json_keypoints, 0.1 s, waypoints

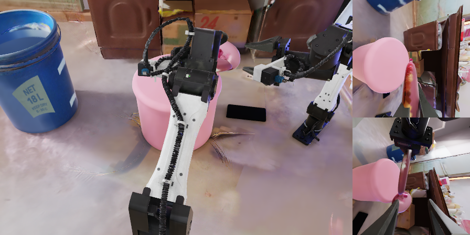R 147 -35 446, 94 31 -16, 21 -15 97, 58. L 283 90 423, 83 -39 -40, 28 -33 90, 10. Camera -153 517 865, 49 -48 -73, -70 -71 0
{"right": {"points": [34.2, -72.3, 464.5, 138.4, -29.1, 408.0, 155.0, -40.9, 483.0]}, "left": {"points": [182.9, 136.3, 470.3, 286.8, 85.0, 435.9, 278.7, 94.9, 409.3]}}

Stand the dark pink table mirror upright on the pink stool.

{"right": {"points": [40.4, -73.8, 467.6, 144.1, -29.0, 411.0, 161.3, -42.6, 486.3]}, "left": {"points": [184.0, 134.3, 483.7, 288.0, 81.0, 454.7, 283.2, 85.8, 435.8]}}
